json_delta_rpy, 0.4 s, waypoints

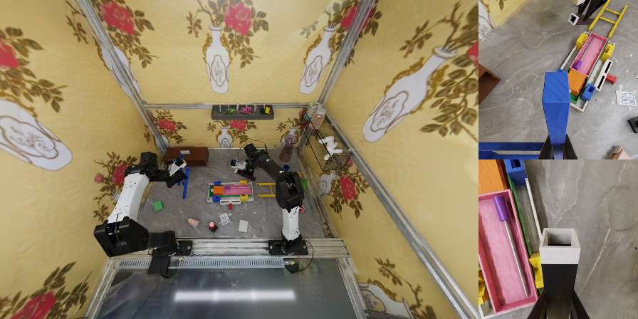R 401 -82 129, 18 35 -92, 97 -21 11, 22. L 293 245 253, 38 -63 -67, -85 -52 0, 10. Camera -134 -53 893, 65 0 -76, 0 -100 -1

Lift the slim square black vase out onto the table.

{"right": {"position": {"x": 45.9, "y": -19.0, "z": 18.4}, "rotation": {"roll": 23.9, "pitch": -7.4, "yaw": -4.5}, "grip": 0.00}, "left": {"position": {"x": 0.1, "y": 0.0, "z": 0.2}, "grip": 0.00}}
